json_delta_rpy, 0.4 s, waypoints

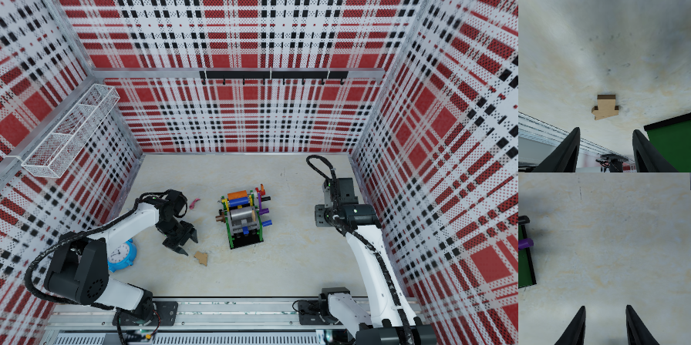R 255 -296 203, 50 1 -87, 1 -100 0, 37. L 203 184 62, -15 -31 -94, 88 -47 1, 49. Camera -124 -71 879, 65 0 -76, 0 -100 0

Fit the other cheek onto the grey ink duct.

{"right": {"position": {"x": 0.0, "y": -0.1, "z": 0.0}, "grip": 0.41}, "left": {"position": {"x": -7.2, "y": -15.1, "z": -45.9}, "rotation": {"roll": 0.3, "pitch": 0.1, "yaw": 1.2}, "grip": 0.52}}
